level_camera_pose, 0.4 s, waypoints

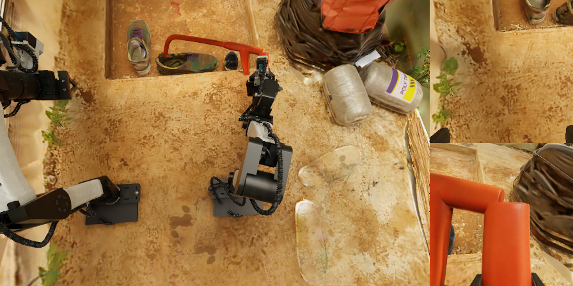R 196 695 444, 17 27 95, 96 -27 -9, 36. L -408 541 292, -2 88 48, 100 0 4, 94. Camera 853, 3 97 25, 100 -3 0
R549674361517527595596473491036 L398635323498588548600500504094

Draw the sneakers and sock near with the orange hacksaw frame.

R556658353516521596599493485000
